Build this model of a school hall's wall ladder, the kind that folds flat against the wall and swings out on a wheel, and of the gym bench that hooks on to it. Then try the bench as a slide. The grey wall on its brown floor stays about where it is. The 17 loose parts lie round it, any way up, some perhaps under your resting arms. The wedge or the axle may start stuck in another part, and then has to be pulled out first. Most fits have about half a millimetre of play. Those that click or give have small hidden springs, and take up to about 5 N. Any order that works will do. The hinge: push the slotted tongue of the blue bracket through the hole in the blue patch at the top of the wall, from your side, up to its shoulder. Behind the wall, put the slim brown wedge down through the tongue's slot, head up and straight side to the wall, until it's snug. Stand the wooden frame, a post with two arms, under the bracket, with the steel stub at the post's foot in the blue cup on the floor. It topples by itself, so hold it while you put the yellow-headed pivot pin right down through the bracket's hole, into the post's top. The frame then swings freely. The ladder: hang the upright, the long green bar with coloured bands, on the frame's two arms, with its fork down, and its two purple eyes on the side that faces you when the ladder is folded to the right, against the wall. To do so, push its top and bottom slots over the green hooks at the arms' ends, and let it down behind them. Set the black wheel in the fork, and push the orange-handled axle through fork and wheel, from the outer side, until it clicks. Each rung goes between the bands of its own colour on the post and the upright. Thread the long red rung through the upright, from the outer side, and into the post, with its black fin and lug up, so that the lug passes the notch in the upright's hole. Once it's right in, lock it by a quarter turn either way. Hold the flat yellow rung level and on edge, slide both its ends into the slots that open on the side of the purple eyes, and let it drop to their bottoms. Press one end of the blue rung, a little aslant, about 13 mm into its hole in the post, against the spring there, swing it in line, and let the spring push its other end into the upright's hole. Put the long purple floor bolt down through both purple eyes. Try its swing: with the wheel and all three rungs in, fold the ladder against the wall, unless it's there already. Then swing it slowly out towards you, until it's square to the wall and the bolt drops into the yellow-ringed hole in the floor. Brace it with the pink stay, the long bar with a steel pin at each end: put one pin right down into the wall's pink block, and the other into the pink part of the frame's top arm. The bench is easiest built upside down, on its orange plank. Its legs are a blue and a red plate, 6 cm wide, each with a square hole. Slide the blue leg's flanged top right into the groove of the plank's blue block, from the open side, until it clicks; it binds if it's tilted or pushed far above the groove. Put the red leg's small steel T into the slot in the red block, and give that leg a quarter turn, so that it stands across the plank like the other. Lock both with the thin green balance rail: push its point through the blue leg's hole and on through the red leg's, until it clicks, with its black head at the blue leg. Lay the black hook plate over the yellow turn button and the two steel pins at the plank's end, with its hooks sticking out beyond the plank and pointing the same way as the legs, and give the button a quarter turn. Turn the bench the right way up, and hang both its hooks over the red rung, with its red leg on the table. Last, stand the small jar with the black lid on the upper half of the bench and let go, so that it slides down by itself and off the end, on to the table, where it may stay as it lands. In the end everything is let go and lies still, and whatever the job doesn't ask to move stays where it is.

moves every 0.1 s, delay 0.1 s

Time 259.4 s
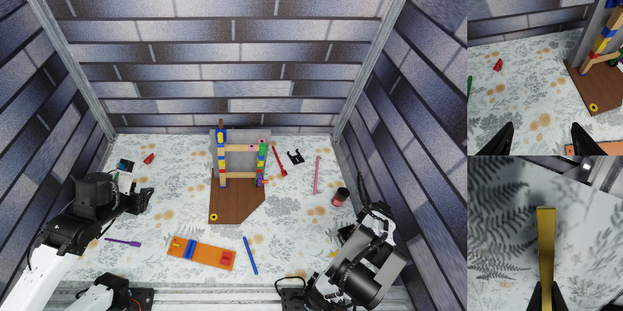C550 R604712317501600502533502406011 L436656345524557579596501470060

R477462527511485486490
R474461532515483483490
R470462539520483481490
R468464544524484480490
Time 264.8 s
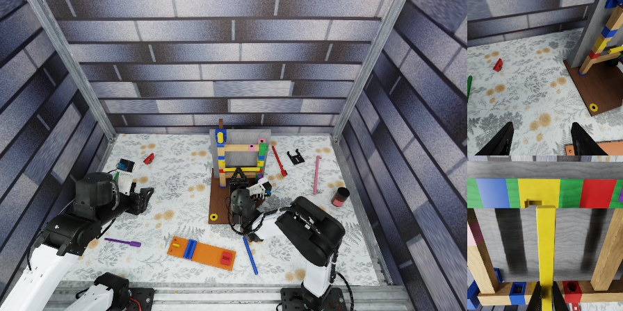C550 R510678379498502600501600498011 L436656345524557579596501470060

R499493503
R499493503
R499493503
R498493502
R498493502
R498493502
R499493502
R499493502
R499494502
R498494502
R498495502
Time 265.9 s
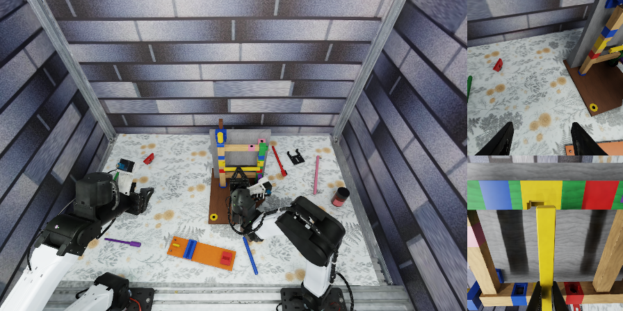C550 R510677379498501600501600499011 L436656345524557579596501470060

R499496502
R499497502
R499497502
R499498502
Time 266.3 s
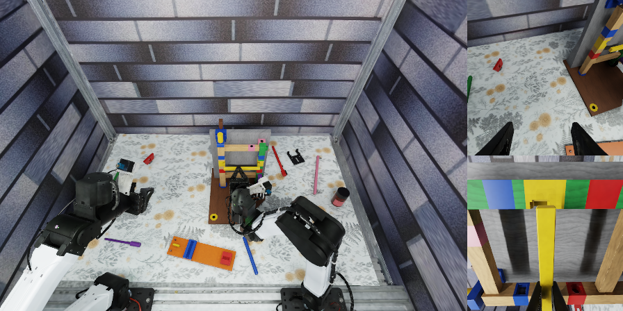C550 R510677379498501600501600499011 L436656345524557579596501470060

R499498502
R499498502
R499497502
R499497502
R499497501
R499498501
R499498501
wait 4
R499498504
R499499506500499500490
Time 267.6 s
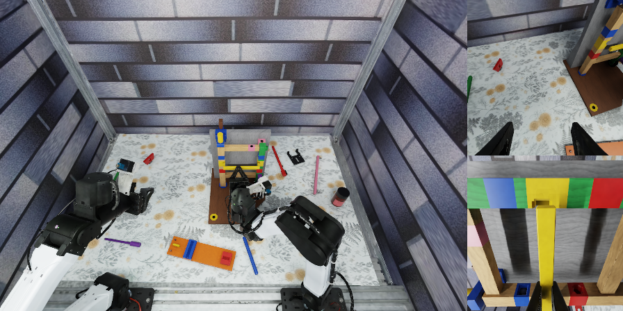C550 R510676380498500600501600500011 L436656345524557579596501470060

R499499509
R499500508
R499502506
R499503504
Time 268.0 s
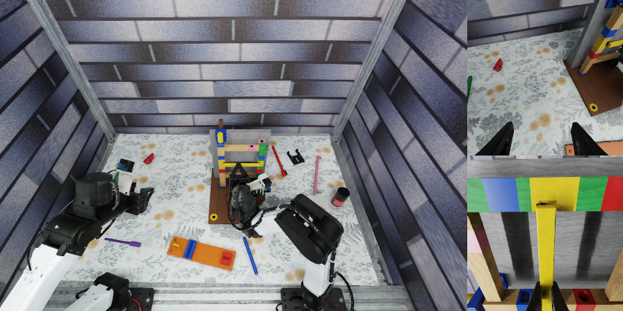C550 R510675382498499600500600501011 L436656345524557579596501470060

R500504503
R500504503
R500504503
R499505502
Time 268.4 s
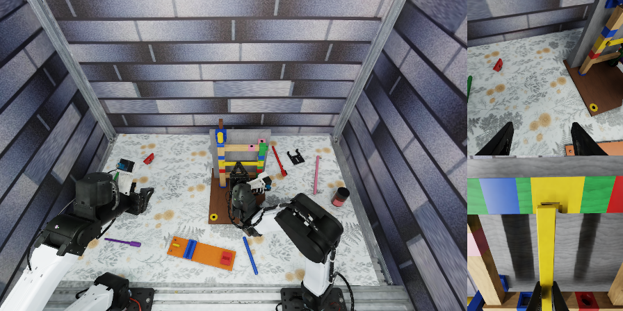C550 R510675383498498600499600501011 L436656345524557579596501470060

R499505501
R499505501
R500505500
R500505500
R500505500
R500505500
R500505500
R500504500
R500503500
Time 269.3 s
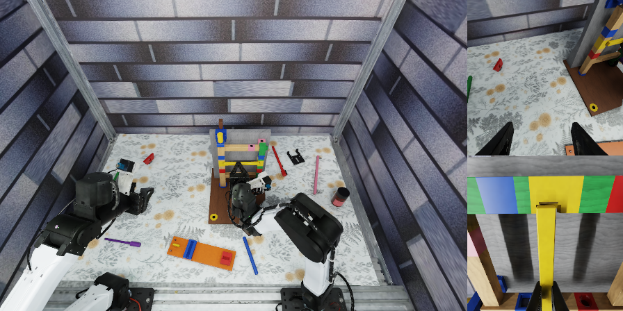C550 R510675383497499600500600501011 L436656345524557579596501470060

hold
hold
hold
hold
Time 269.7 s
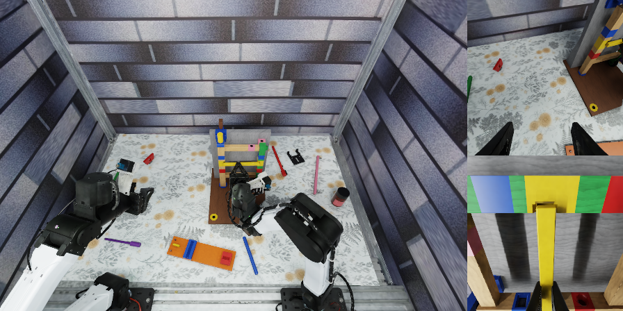C550 R510676383497500600501600500011 L436656345524557579596501470060

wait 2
R500499501
R499499502500501501490
R499499503
R500499503
R501500503
R501500504
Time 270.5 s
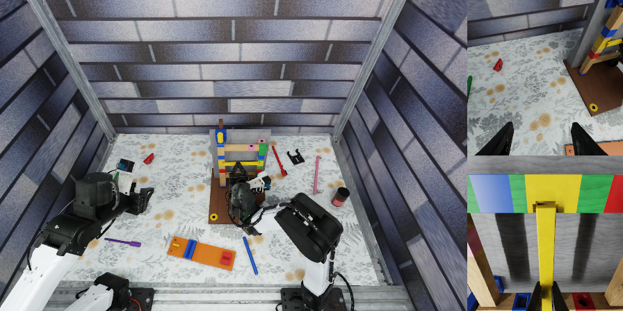C550 R510676384497500600501600500011 L436656345524557579596501470060

R500500505
R499500504
R500501505
R500501506
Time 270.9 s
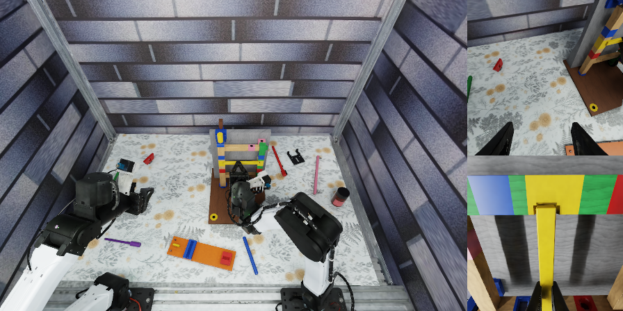C550 R510675385498500600500600500011 L436656345524557579596501470060

R500501506
R499501505
R499501505
R499501506
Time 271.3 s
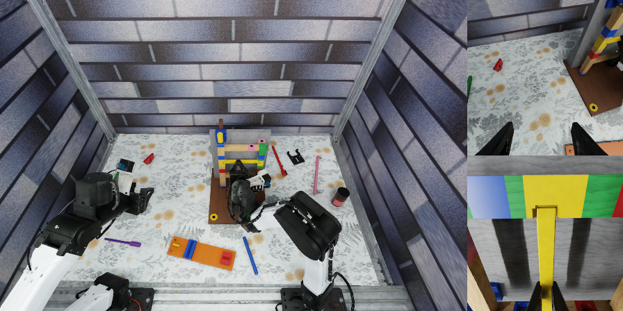C550 R510675386498500600500600500011 L436656345524557579596501470060

R499501505
R499501504
R499501502
R500501502
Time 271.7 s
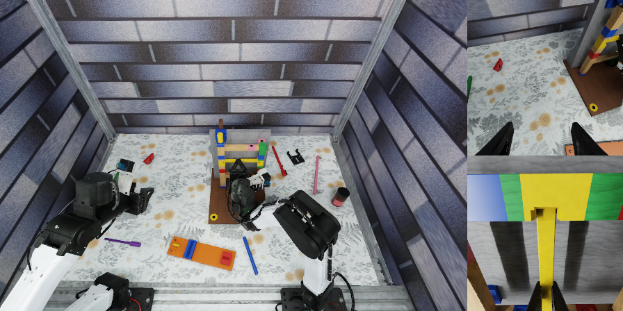C550 R510675387498500600500600500011 L436656345524557579596501470060

R500501502
R500501502
R500501502
R500501502
R500501502
R500501502
R500500500
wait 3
R500500499500500500514
R499500499500500500511
R499500499500500500509
R498500498
R499500498
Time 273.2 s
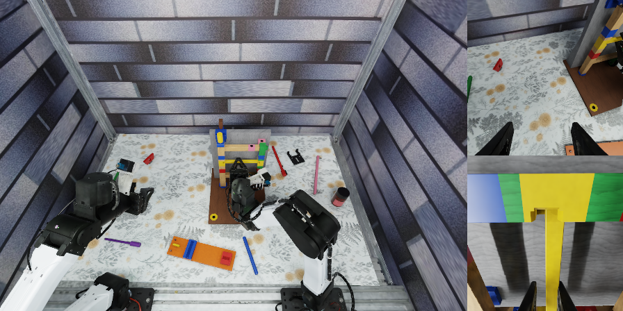C550 R510675388498500600500600500022 L436656345524557579596501470060

R499500498
hold
R499500498
R499500498
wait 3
R501500499500500500520
R501500499500500500520
R501500499500500500511
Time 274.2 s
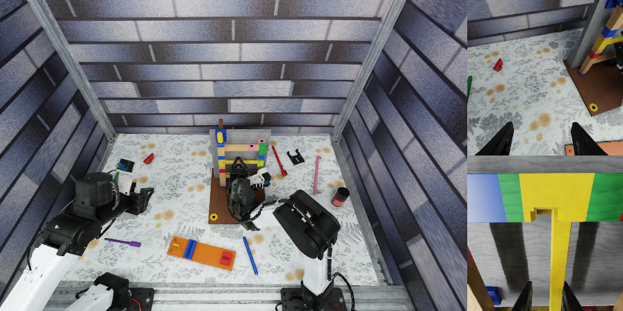C550 R510675388498500600500600500041 L436656345524557579596501470060

hold
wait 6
R503500492500501500500
R504499484500502501500
R501503474498499496500
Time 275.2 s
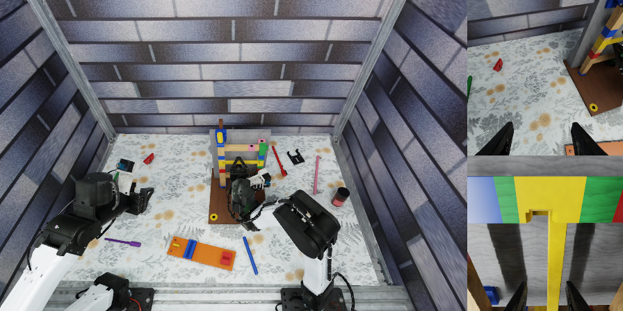C550 R511678386498503600502600498041 L436656345524557579596501470060

R496502466497497493500
R493505467492490484500
R492512471486486475500
R493521474481480467500
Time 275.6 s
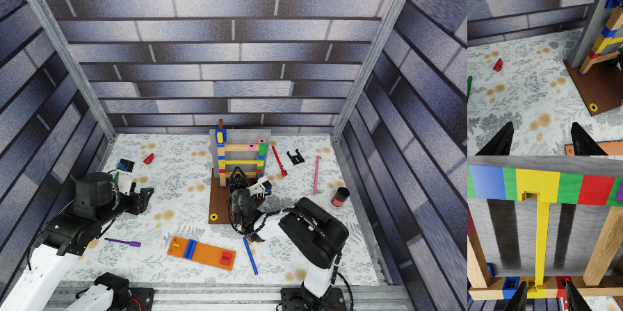C550 R509679376491509599513599492041 L436656345524557579596501470060

R491532474477475461500
R492544469473471458500
R495551464470470456500
R499549459469469457500
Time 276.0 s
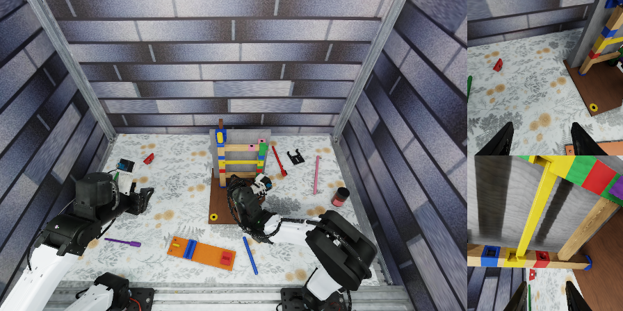C550 R507687368475537590550584480041 L436656345524557579596501470060

R503541456470468460500
R507534451470467463500
R512530446470467465500
R516524442469466468500
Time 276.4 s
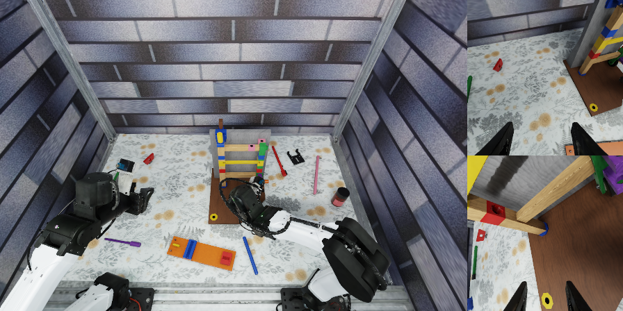C550 R507697356470569566582554481041 L436656345524557579596501470060

R519520439468466470500
R522514436467467473500
R523510434466468475500
R523508435466470477500
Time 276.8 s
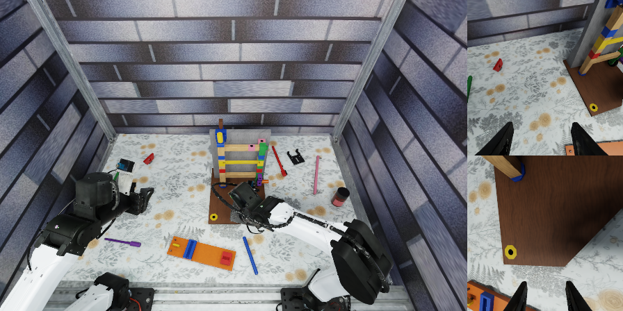C550 R511701340475591534596527498041 L436656345524557579596501470060

R523508437466472478500
R522509442467476479500
R521507446469479481500
R517506452473482484500
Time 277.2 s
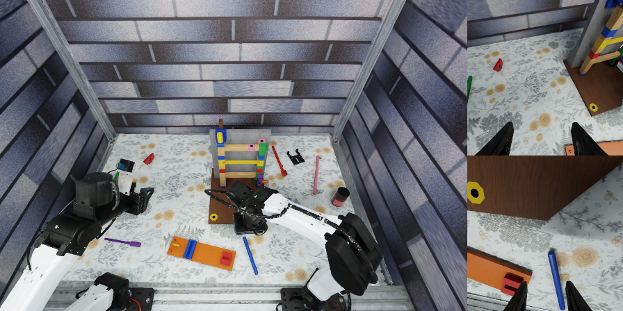C550 R516704326490600501598510516041 L436656345524557579596501470060

R515506458476485486500
R512506466481489489500
R510507473484491490500
R508505480489494493500
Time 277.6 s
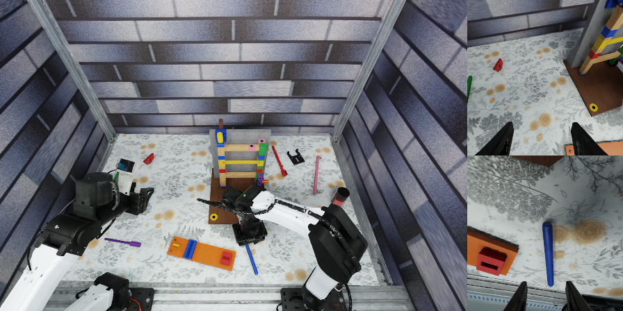C550 R519707317502598482596503527041 L436656345524557579596501470060

R506503485492496494500
R505501489494498496500
R506501489494499496500
R506501490495499496500
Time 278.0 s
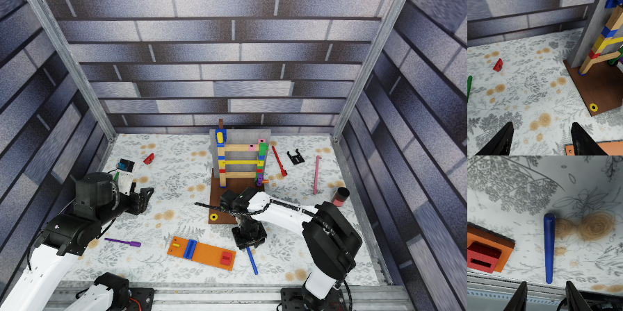C550 R519708315504598479596503529041 L436656345524557579596501470060

R507501490495499495500
R507501490495499495500
R507501490495499495500
R507500491495499495500
R507500491495499496500
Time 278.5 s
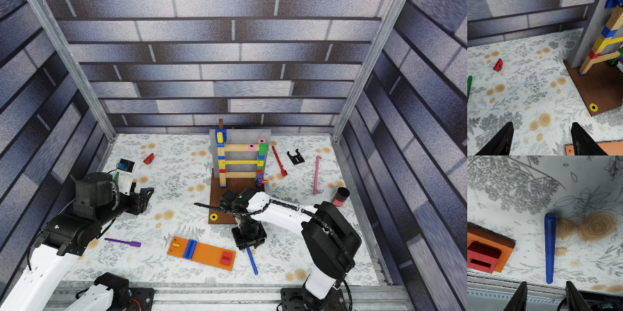C550 R519709315504598479596503529041 L436656345524557579596501470060

R507500491495499496500
R507500491495499496500
R507500491495500496500
R507500491496500496500
R506499492496500496500
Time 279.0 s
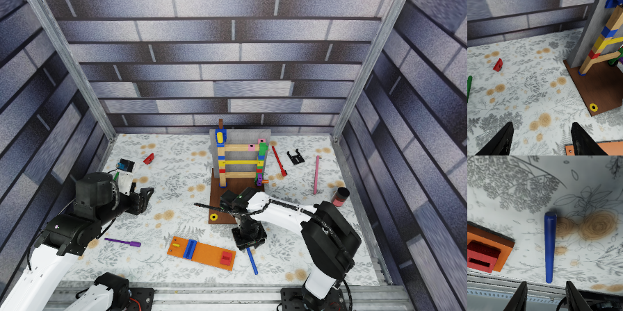C550 R519709315504597478595502530041 L436656345524557579596501470060

R505499493497500496500
R505499493497500496500
R505500493497500497500
R505500494497500497500
